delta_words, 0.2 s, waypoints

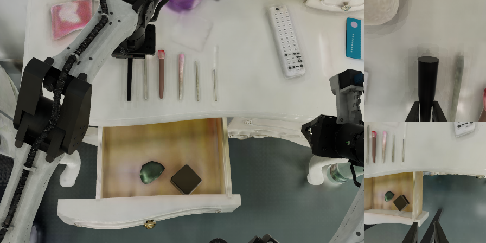R 319 716 254, -26 85 47, 96 28 3, 18. L -20 872 476, -1 99 13, 100 1 3, 15. Camera 895, 10 93 34, 99 -11 0

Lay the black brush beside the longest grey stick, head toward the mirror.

R right 0 tipaway 0 L right 2 up 6 away 8 tipaway 2 ccw 1 tipright 1 close 15
